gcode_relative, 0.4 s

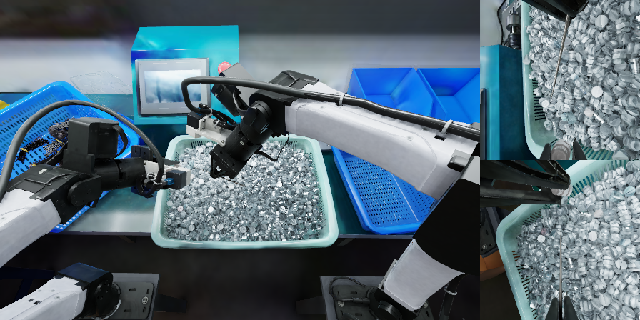R 236 61 213, -11 54 -83, 84 -40 -37, 3. L 263 161 191, 50 -57 -65, -76 7 -65, 15. Camera -23 1 663, 54 1 -84, 1 -100 -1

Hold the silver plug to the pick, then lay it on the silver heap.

T1 G91 G1 X0.0 Y0.0 Z0.0 A0.1 B-0.2 C-0.2 S0.0
T2 G91 G1 X0.0 Y-0.4 Z1.2 A0.0 B-0.4 C-0.2 S10.5
